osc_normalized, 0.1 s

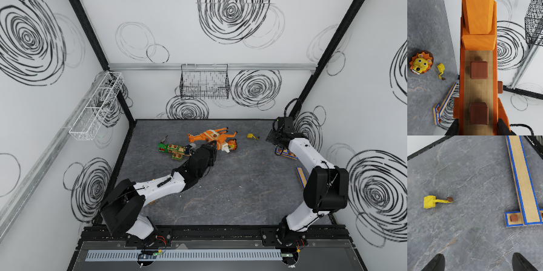R 446 -340 158, 60 -18 -78, -44 -89 -13, 63. L 354 8 232, 88 -43 -21, 24 2 97, 32. Camera -126 65 886, 64 -1 -77, 0 -100 1

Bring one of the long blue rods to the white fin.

[0.022, -0.130, -0.058, -0.010, 0.050, 0.017, -0.39, -0.004, -0.004, -0.001, 0.000, 0.000, 0.000, 0.59]
